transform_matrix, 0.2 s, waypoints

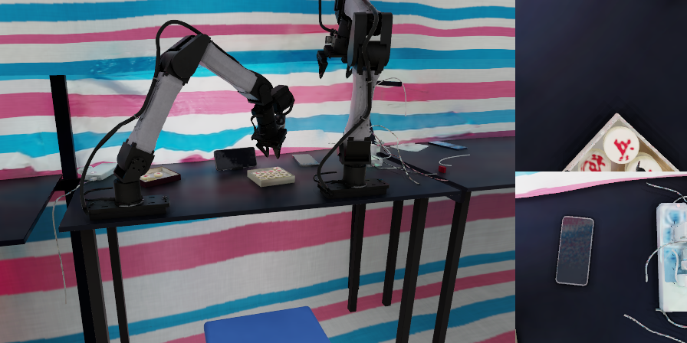R 274 -357 324, 49 -1 -87, 0 -100 1, 92. L 221 -129 72, 39 -28 -88, -62 -79 -3, 31. Camera -940 205 377, 93 -23 -29, -24 -97 0
right matrix: 0.872 -0.004 0.489 0.274 0.000 -1.000 -0.007 -0.357 0.489 0.006 -0.872 0.324; gripper: 0.092
left matrix: 0.683 -0.618 0.390 0.221 -0.552 -0.786 -0.278 -0.129 0.478 -0.026 -0.878 0.072; gripper: 0.031

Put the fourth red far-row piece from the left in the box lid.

right matrix: 0.872 -0.003 0.490 0.274 0.000 -1.000 -0.007 -0.357 0.490 0.006 -0.872 0.324
left matrix: 0.676 -0.624 0.391 0.221 -0.548 -0.781 -0.298 -0.137 0.492 -0.013 -0.871 0.062
